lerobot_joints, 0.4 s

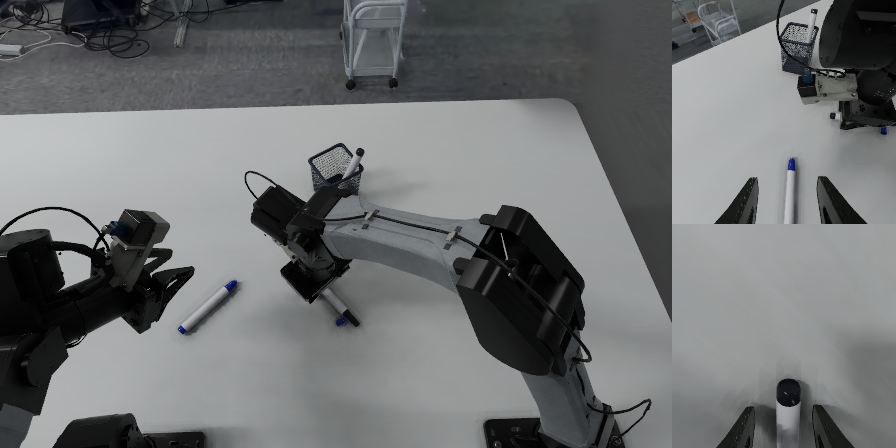R joints 54 126 96 -55 1 12, 264 42 14, 6 6 -100, 66 -75 -1, 42. L joints 4 41 35 -36 35 28, 234 229 173, 64 -53 -56, -64 -77 -1, 42. Camera -2 16 698, 49 -2 -87, -4 -100 0
{"right_j1.pos": 53.5, "right_j2.pos": 126.2, "right_j3.pos": 96.1, "right_j4.pos": -54.8, "right_j5.pos": 0.7, "right_j6.pos": 11.8, "right_grip.pos": 46, "left_j1.pos": 4.3, "left_j2.pos": 41.4, "left_j3.pos": 34.5, "left_j4.pos": -36.1, "left_j5.pos": 35.0, "left_j6.pos": 28.5, "left_grip.pos": 46}

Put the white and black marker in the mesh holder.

{"right_j1.pos": 53.5, "right_j2.pos": 126.3, "right_j3.pos": 95.8, "right_j4.pos": -55.0, "right_j5.pos": 1.1, "right_j6.pos": 11.9, "right_grip.pos": 0, "left_j1.pos": 4.3, "left_j2.pos": 41.4, "left_j3.pos": 34.5, "left_j4.pos": -36.1, "left_j5.pos": 35.0, "left_j6.pos": 28.5, "left_grip.pos": 45}
